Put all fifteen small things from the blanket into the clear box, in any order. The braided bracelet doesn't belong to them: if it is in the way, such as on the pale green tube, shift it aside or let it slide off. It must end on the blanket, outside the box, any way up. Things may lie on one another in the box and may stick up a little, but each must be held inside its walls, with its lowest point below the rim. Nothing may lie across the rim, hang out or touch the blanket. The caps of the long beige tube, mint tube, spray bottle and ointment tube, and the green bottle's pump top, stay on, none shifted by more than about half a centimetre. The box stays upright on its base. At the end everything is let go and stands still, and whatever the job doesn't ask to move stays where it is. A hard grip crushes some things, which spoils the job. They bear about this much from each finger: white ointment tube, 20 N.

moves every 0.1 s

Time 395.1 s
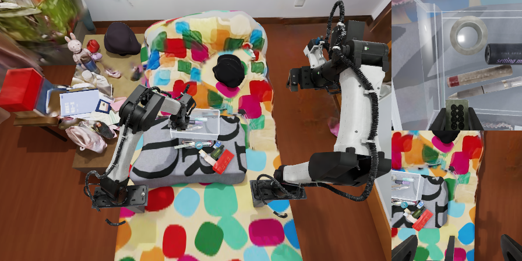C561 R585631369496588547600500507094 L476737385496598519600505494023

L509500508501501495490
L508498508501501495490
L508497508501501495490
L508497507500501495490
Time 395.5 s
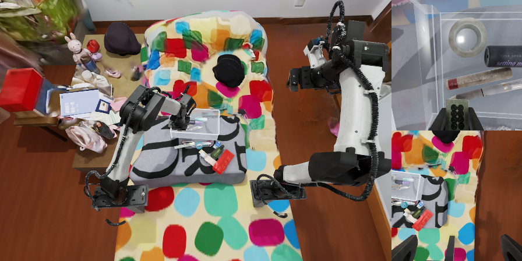C561 R585631369496588547600500507094 L477738385497598519600504494023

L508497506500501495490
L507497506500501495490
L506497506500501496490
L504497505
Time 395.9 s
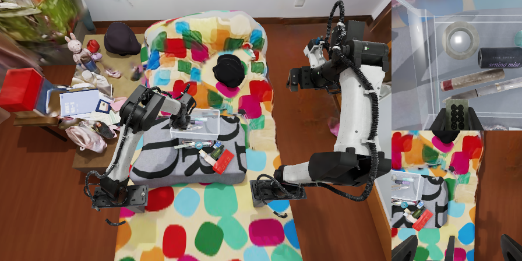C561 R585631369496588547600500507094 L479737386500598519600502493023

L501499504
L499500501
L498501500
hold
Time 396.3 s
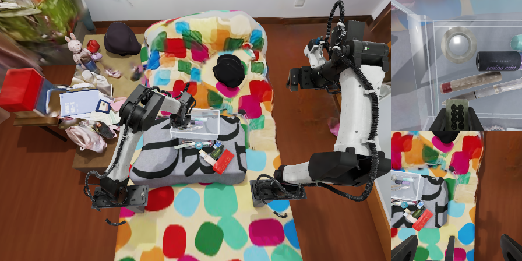C561 R585631369496588547600500507094 L479737387501598519600500493023

hold
hold
L499500500500500500514
L499500500500500500509
L500490501500500500506
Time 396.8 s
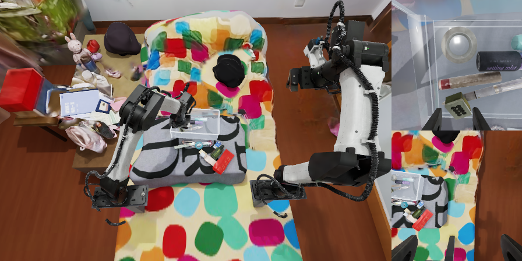C561 R585631369496588547600500507094 L479737387501598519600501493033

L501480503
L501463502500504500500
L502447502501508500500
L500439496502515500500
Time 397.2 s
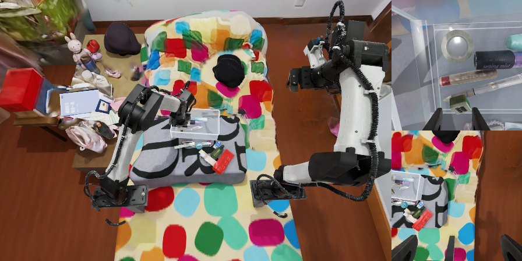C561 R585631369496588547600500507094 L479733388501598519599501488032

L501432495503520499500
L500438486503524499500
L497451472501526500500
L493469457499527501500
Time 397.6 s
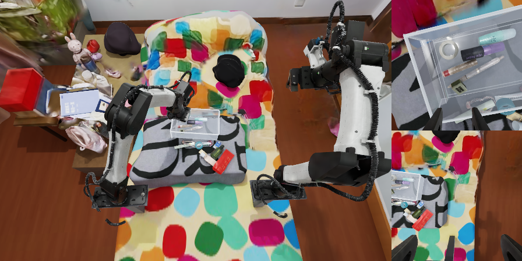C561 R585631369496588547600500507094 L480717386508597523595500468032

L494480451499528501500
L497489452501529500500
L502493457503529498500
L507499465505530496500
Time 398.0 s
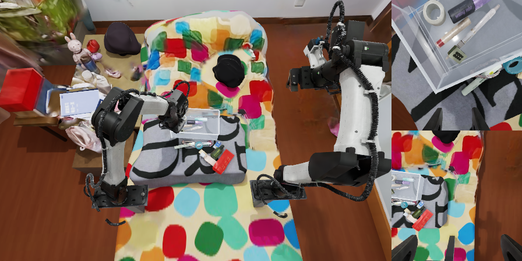C561 R585631369496588547600500507094 L474718370510598516584501445032

L511504470506530494500
L512511478507530493500
L512516482507529493500
L513517490507528492500
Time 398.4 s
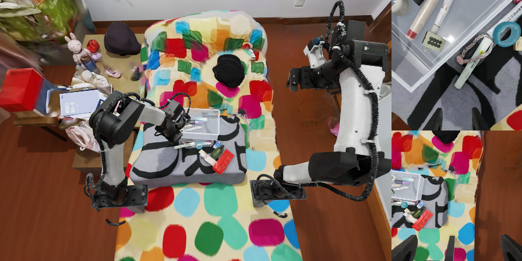C561 R585631369496588547600500507094 L473725362516598513566499425032

L513518494506526493500
L511520495505522494500
L508515493503516496500
L506512493502513497500
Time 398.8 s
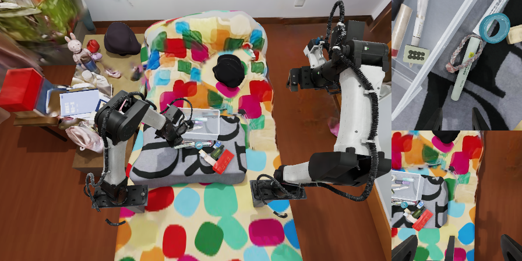C561 R585631369496588547600500507094 L476730361523596513551500414032

L506510495501511497500
L505511494501511497500
L504511492500509497500
L503509493500508497500
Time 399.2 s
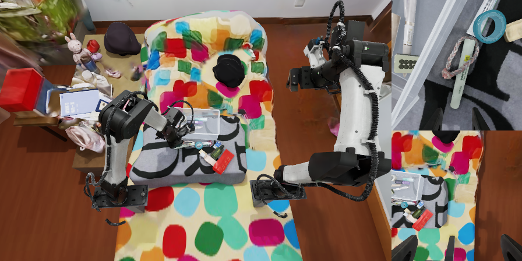C561 R585631369496588547600500507094 L477734361525596513542501409032

L502509493500508497500
L501510492499507498500
L501509491499506498500
L501505492499505498500
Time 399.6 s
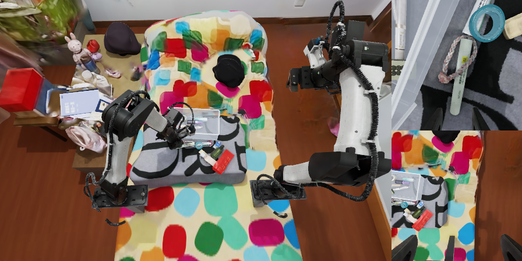C561 R585631369496588547600500507094 L477736361526596512537501407032

L501502493499503498500
L501501493498502498500
L500501492
L500501492
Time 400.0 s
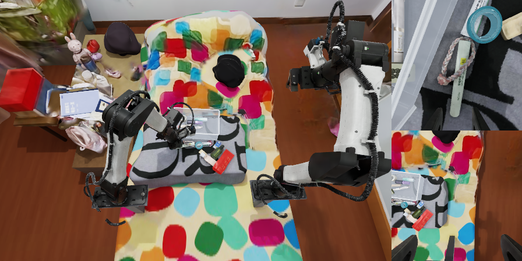C561 R585631369496588547600500507094 L477736360528595511535501406032

L499501493
L499501494
L500500498
hold
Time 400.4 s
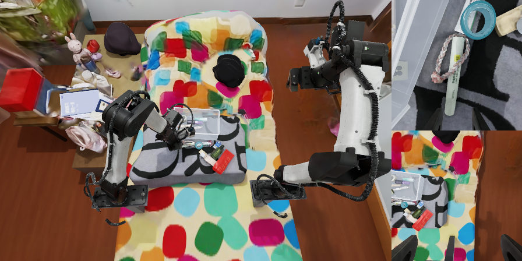C561 R585631369496588547600500507094 L477737359528595509535499406032

hold
hold
L500499505501506500500
L499499509501511500500
L499499511501513500500
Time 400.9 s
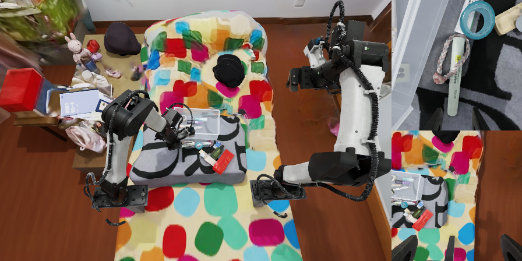C561 R585631369496588547600500507094 L477737360530595509530500405032

L500502508500510501500
L501506501498507501500
L500510496497504502500
L500511495497502502500
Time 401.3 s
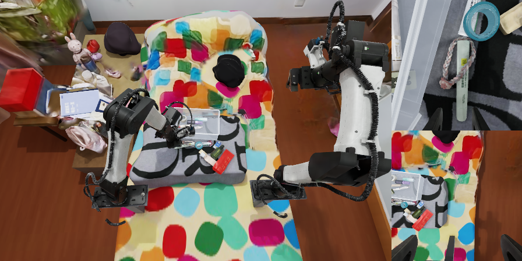C561 R585631369496588547600500507094 L477738362530595508524501403032

L500507498
L501503500
L502501501
L502501501
L502501501
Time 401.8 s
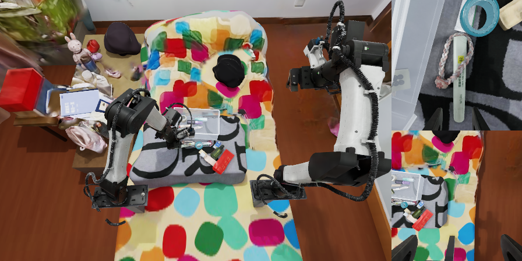C561 R585631369496588547600500507094 L476740361530595507524500403032

L502501501
hold
hold
L500501498
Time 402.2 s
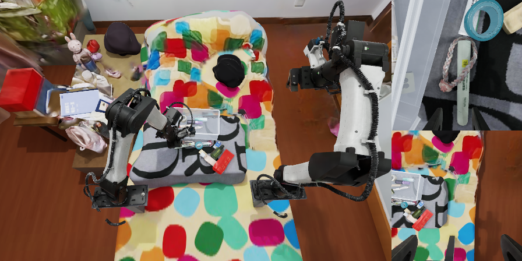C561 R585631369496588547600500507094 L477739363530595508524501403032

L499501497
L499501497
L499500498
hold
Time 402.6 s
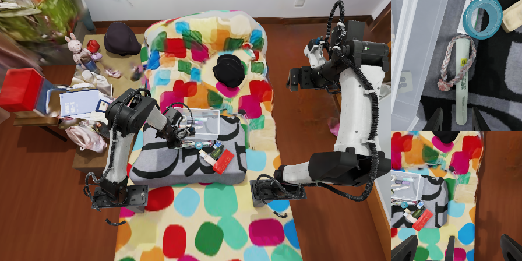C561 R585631369496588547600500507094 L477740362530595507524500403032

hold
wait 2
L501494498
L502489496
L502492497
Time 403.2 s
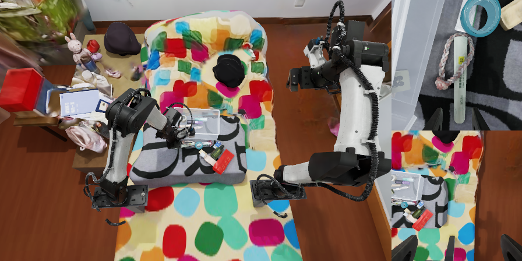C561 R585631369496588547600500507094 L476740361529596506524499403032

L502495499
L503497500
L502500501
L502500501
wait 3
L501504500
L501508500
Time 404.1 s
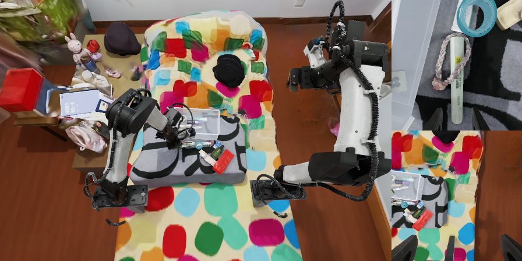C561 R585631369496588547600500507094 L477740361529596506523499403032

L500510500
L499512499
L499511500
L500510501
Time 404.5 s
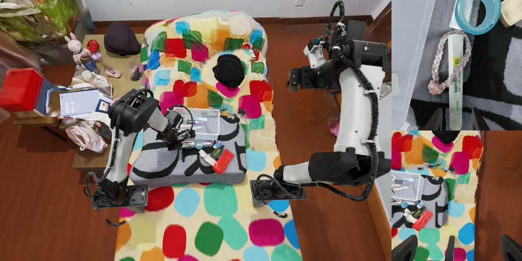C561 R585631369496588547600500507094 L477743360529596505523499403032

L500510501
L500507501
L500505502
L500502502
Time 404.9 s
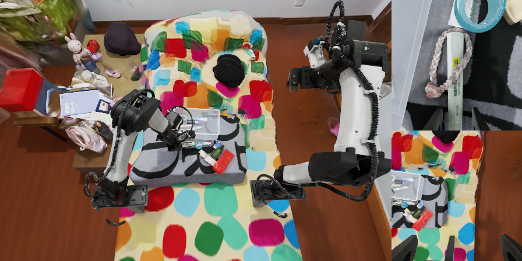C561 R585631369496588547600500507094 L477745360529595506523499403032

L500502501
L500502500
L500502500
L499502500
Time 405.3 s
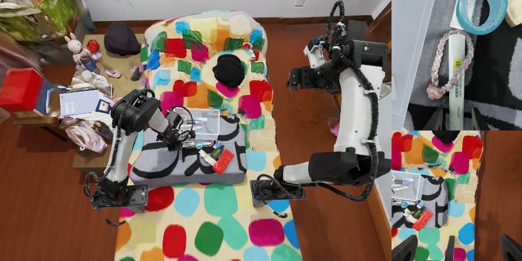C561 R585631369496588547600500507094 L477745361530595506523499403032

L499502499
hold
hold
hold
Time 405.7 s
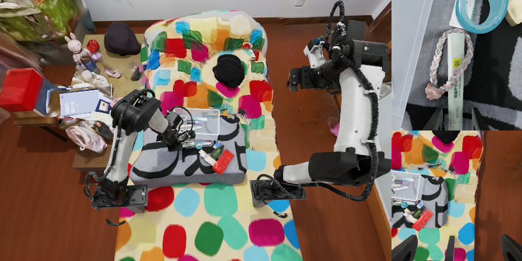C561 R585631369496588547600500507094 L477745360530595506524499403032

hold
L499501500500501500468
L499501500500501500468
L500500500500501500488
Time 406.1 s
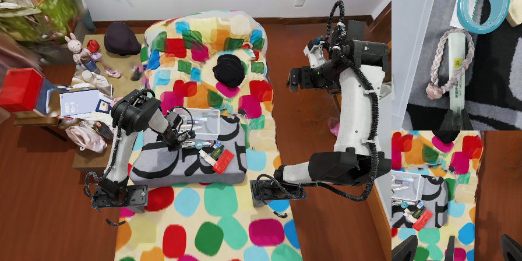C561 R585631369496588547600500507094 L477745361530595507524499403008

L499501500499500500493
L499501500500500500493
L499501500500500500493
L498491499497500508493
L496482499495500516493
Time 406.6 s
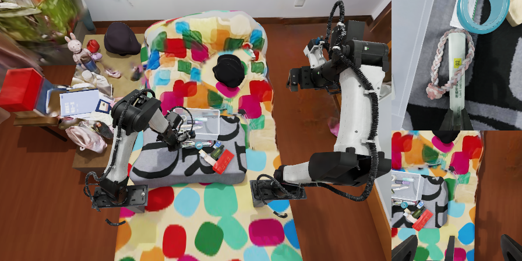C561 R585631369496588547600500507094 L477745361528596506523499403008

L492475499494500522492
L486470497493500526493
L477469493492498529493
L471468490492498530493
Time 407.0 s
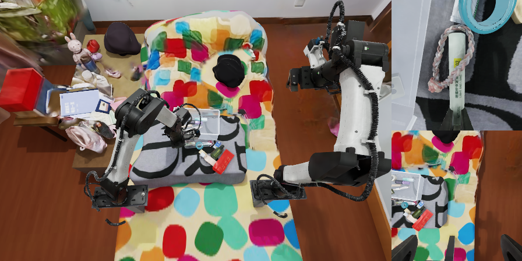C561 R585631369496588547600500507094 L476741361507600501521499402008

L470472489493498523492
L472477489495498516492
L475481491497498510492
L477482491498498507492
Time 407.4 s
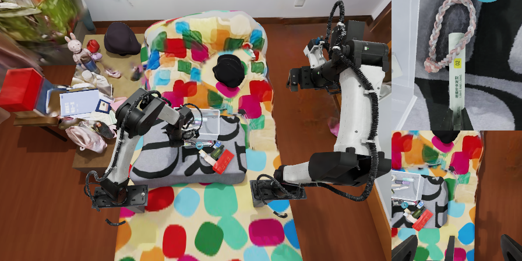C561 R585631369496588547600500507094 L472739360495600498522499402008

L478483491498499506492
L478483492498499505492
L479484495499499504492
L481484495499499504493
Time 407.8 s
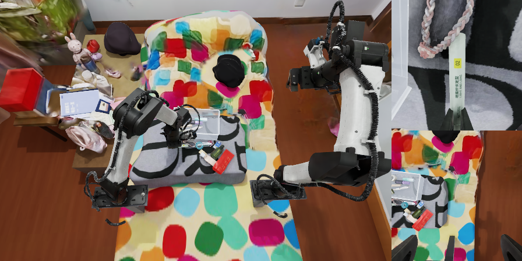C561 R585631369496588547600500507094 L468738358493600497523498403008

L485484497499500503493
L489484499
L491485499
L491485499
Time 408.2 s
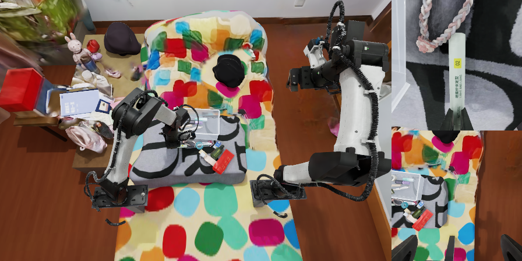C561 R585631369496588547600500507094 L467738357492600496523498403008

L491484499
L493486500
L497489501
L499495500
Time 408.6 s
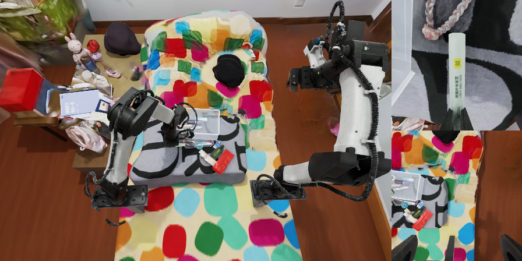C561 R585631369496588547600500507094 L465734358491599496523499403008

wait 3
L502501501
L502501501
L502501502
L501501501
L501501501
L501501501
L501501501
L502490503
L503481504
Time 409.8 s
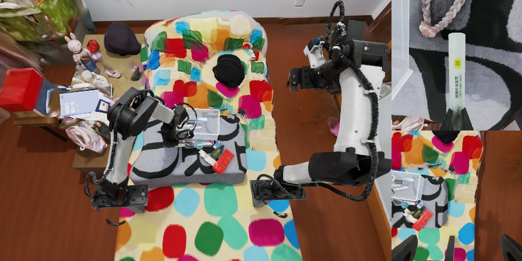C561 R585631369496588547600500507094 L465734357490599495523498403008

L505457506500502497493
L507437508499504494493
L519432519497507490493
L529438525493510487493
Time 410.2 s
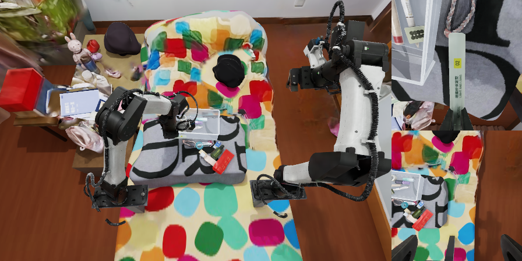C561 R585631369496588547600500507094 L469716364496600500519501402008

L535464524489510488493
L534485516486510490493
L531506509483510492493
L519516497483507495493
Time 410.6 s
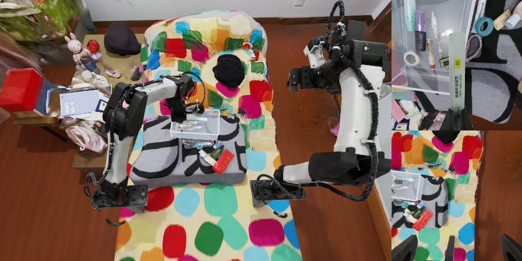C561 R585631369496588547600500507094 L480707375507600496509496401008

L520519501485507494493
L524521506486507493493
L531525517487507491493
L522524508488505493493
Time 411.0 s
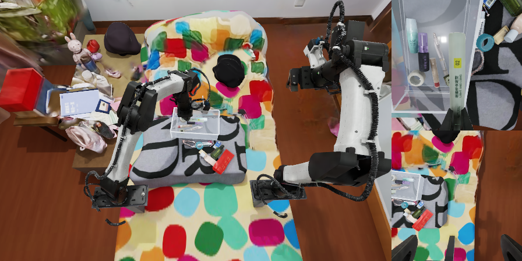C561 R585631369496588547600500507094 L488711382512599489502489401008

L514532499487505493493
L508540493487505493493
L510549498487506492493
L508543496489505493493
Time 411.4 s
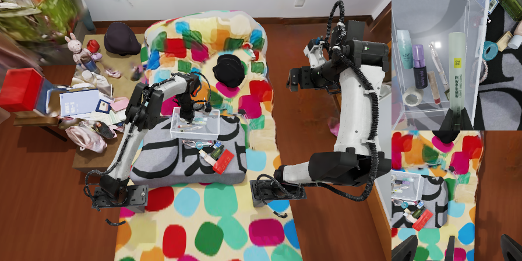C561 R585631369496588547600500507094 L491720383515597481496481402008

L507541495492503494493
L506535493494502495493
L507535496496501496493
L506538496496500496493
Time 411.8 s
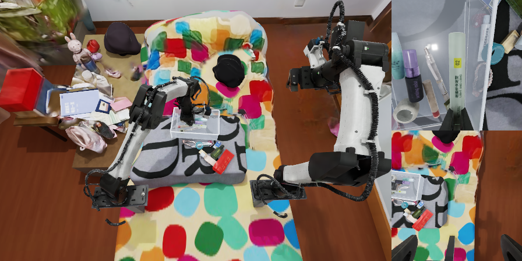C561 R585631369496588547600500507094 L491727383516596477494478403008

L505538496496500497493
L505533496497500496493
L505529496497500496493
L505526495497500497493
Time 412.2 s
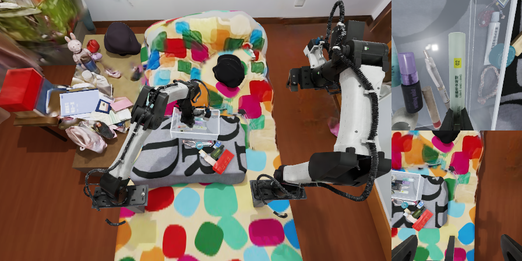C561 R585631369496588547600500507094 L492731383517596478494479402008

L504527493496500497493
L504528491495500497493
L505529490495500497492
L505528490495500498492
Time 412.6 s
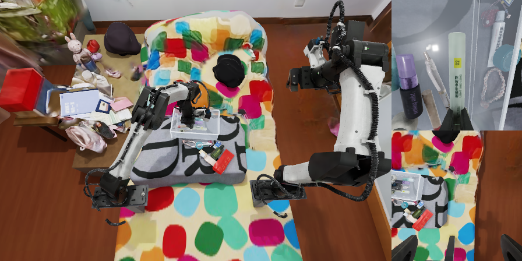C561 R585631369496588547600500507094 L492734383517596478494479402008

L505525490495500498492
L505522490495500498492
L506519491496500497493
L506518492496500497492
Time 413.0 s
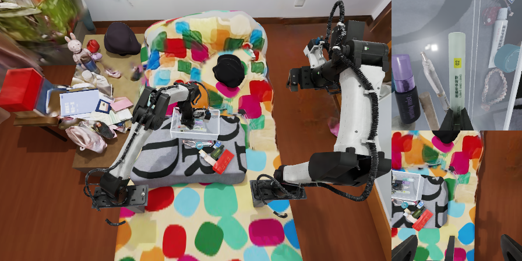C561 R585631369496588547600500507094 L492735383517596478494478403008

L506518492496500497492
L506518491496500497492
L505516492496500498492
L503510495
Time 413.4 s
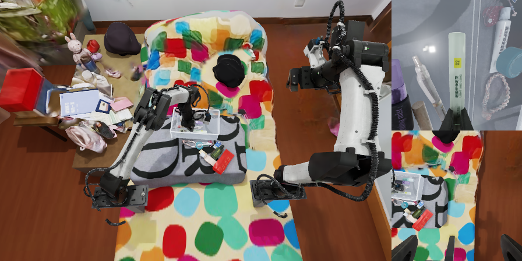C561 R585631369496588547600500507094 L492740381518595474494475403008

L502503498
L502499501
L502497502
L501497502
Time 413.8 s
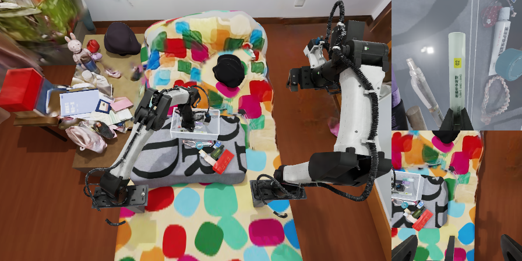C561 R585631369496588547600500507094 L492740381519595473494474404008

L501498502
L500498502
L500498502
L500498502
L501498502
L500498501
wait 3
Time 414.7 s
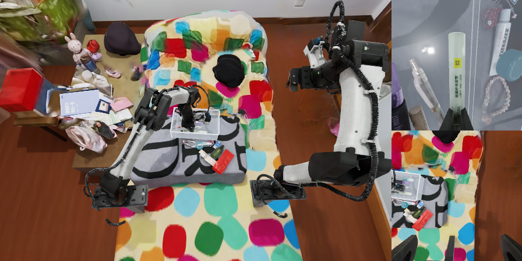C561 R585631369496588547600500507094 L493740381519595474494475403008

R500500500500500500460 L499499499500500500514
R500500500500500500460 L499499500500500500509
R500500500500500500472 L500489501500500500506
R500500500500500500492 L502479502
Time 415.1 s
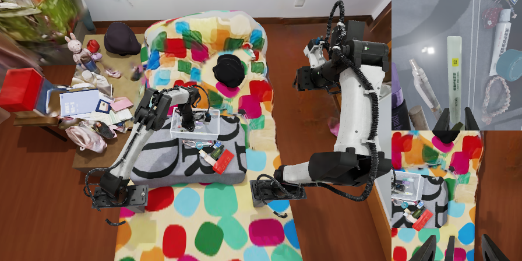C561 R585631369496588547600500507050 L493740381519595474494475403017

L502465502
L501451502
L500440501
R486501497499503500500 L493434500502495500500
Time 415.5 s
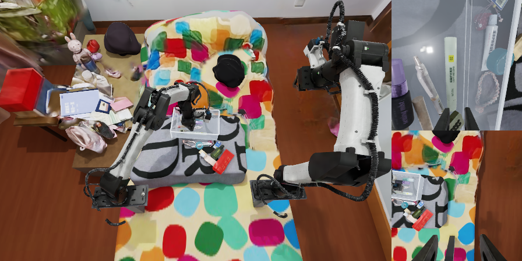C561 R585631369496588547600501507047 L493733382519594473494474404017

R471503493498505499500 L485434500504491500500
R461504490497508499500 L477440495504487500500
R462507486497512498500 L466454493504485501500
R468510484497516498500 L458467496505483501500
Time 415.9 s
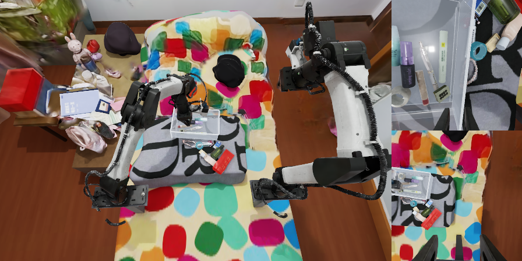C561 R570632368496589545600501508047 L487717378521595477503476403017

R471513483496517497500 L456475500506483501500
R473516484496518497500 L456478504509483501500
R475520485496519496500 L457479506510483501500
R475525487495519496500 L456480505511484501500
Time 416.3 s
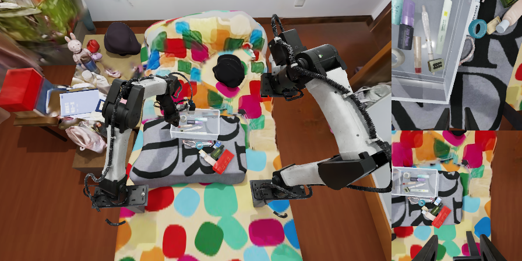C561 R557635363499590543600501500047 L473713375524596482519477404017

R477530490495518495500 L456482506511484502500
R478533491495518495500 L454484505511484503500
R479533492496517495500 L454486505511484503500
R480535494497517496500 L453488504510485503500
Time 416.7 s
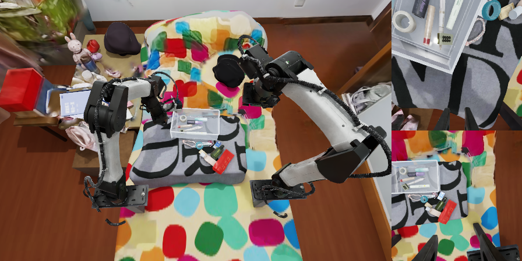C561 R546645359506593536599498489047 L459710374524597491534482408017

R481536496499516496500 L452488503510485503500
R481538497500515496500 L452489503510485504500
R480539499500514497500 L452490502510485505500
R481540500500514497500 L452490502510485505500
